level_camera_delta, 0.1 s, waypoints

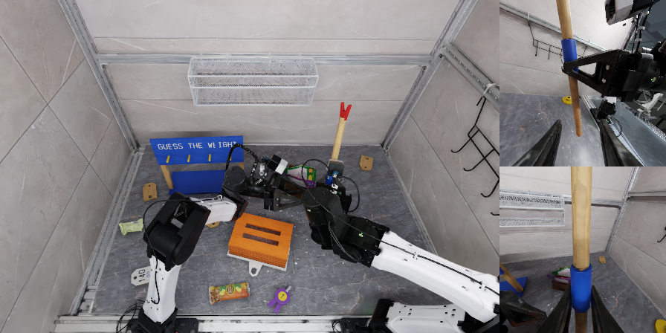R 218 568 428, 28 18 94, 96 -7 -28, 22. L 143 630 420, 95 -13 -30, -32 -29 -90, 50. Camera 891, 1 77 64, 100 -1 0

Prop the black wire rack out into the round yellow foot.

R496501499500503503478 L509510508494497503501
